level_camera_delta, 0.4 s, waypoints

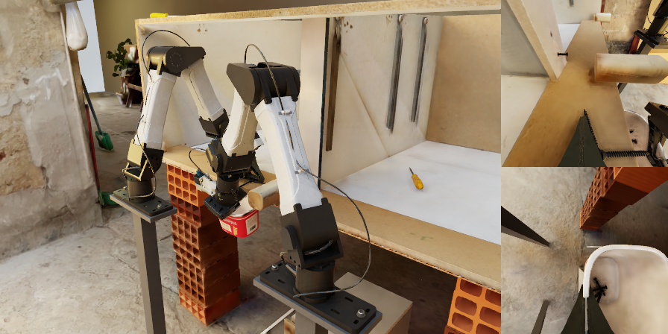R -79 477 966, -13 85 51, 67 -31 68, 3. L 26 396 1038, 71 41 -58, -63 1 -77, 0. Camera 428, 0 33 94, 100 1 0

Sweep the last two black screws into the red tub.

R500500500500500500497 L468512481508525496500
